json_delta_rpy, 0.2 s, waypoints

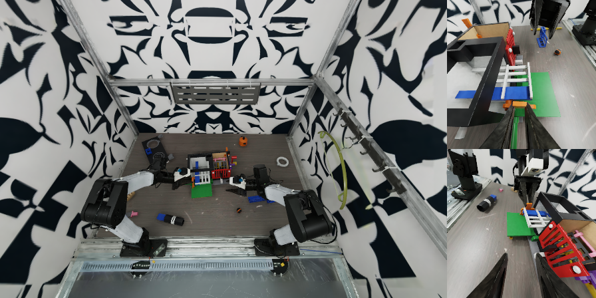R 259 -84 121, 14 93 -35, 97 -5 24, 43. L 302 117 100, 15 -86 -49, -99 -10 -13, 19. Camera -129 -46 891, 63 -2 -77, -1 -100 1

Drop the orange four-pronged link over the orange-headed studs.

{"right": {"position": {"x": -0.2, "y": 0.0, "z": 0.0}}, "left": {"position": {"x": 0.1, "y": 2.1, "z": -1.3}, "rotation": {"roll": 0.2, "pitch": 0.0, "yaw": 0.3}, "grip": 0.00}}
